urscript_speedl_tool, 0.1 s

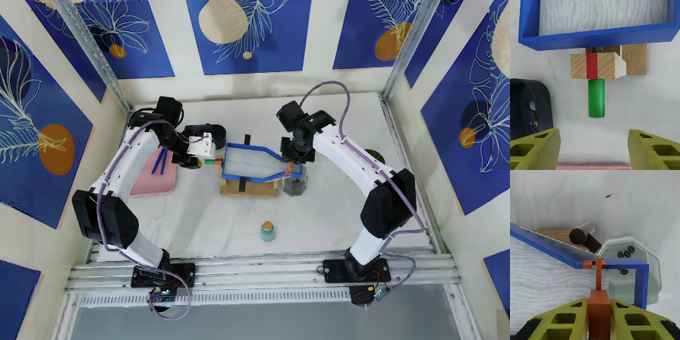R 80 757 496, -13 95 27, 98 16 -9, 12. L -214 734 501, 37 90 21, -10 26 -96, 44. Camera 935, -4 86 52, 100 5 0

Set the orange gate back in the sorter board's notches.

speedl(in_tool([-0.004, 0.006, 0.008, 0.00, 0.00, 0.00]), a=5) # right
rq_move(255) # right
speedl(in_tool([0.000, 0.000, 0.000, 0.00, 0.00, 0.00]), a=5) # left
rq_move(133) # left
